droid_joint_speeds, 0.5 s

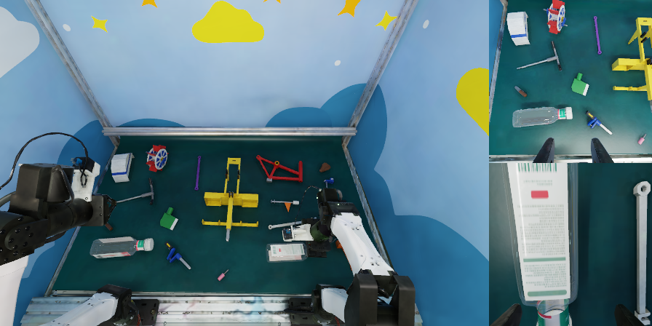R joints -2 70 45 -62 -13 -94, 193 -279 71, 4 21 -98, 100 1 5, 78. L joints -12 59 98 -90 -5 -10, 189 279 353, 62 -3 -78, -1 -100 3, 31. Camera -99 -61 871, 63 -1 -78, -1 -100 0

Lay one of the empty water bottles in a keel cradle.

[0.00, 0.00, 0.00, 0.00, -0.01, 0.00, 0.12, 0.00, 0.00, 0.00, 0.00, 0.00, 0.00, 0.66]
